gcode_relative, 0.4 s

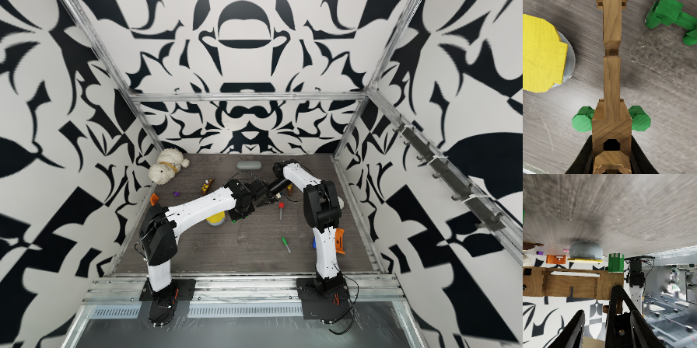R 328 -43 123, -37 78 -51, -89 -45 -4, 43. L 274 32 111, 20 14 -97, 43 -90 -4, 26. Camera -54 -57 801, 63 -1 -78, -1 -100 1

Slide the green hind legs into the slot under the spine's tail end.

T1 G91 G1 X0.2 Y-0.5 Z-0.7 A0.1 B0.1 C-0.1 S43.3
T2 G91 G1 X-33.7 Y0.3 Z-28.9 A-1.4 B3.5 C-13.1 S0.0
